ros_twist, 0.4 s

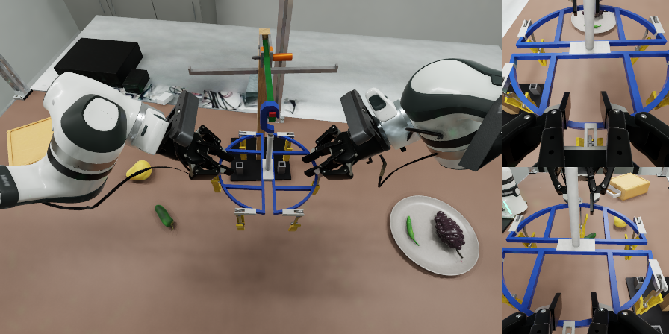R 529 -95 315, -14 74 -66, 99 17 -2, 37. L 502 92 319, 11 -77 -63, -99 -15 0, 37. Camera 147 -15 839, 56 9 -82, 15 -99 0

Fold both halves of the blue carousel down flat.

right_twist: {linear: {x: 0.001, y: 0.000, z: 0.020}, angular: {x: 0.01, y: 0.00, z: 0.00}}
right_gripper: {position: 0.037}
left_twist: {linear: {x: 0.000, y: 0.001, z: 0.018}, angular: {x: 0.00, y: 0.00, z: 0.00}}
left_gripper: {position: 0.037}
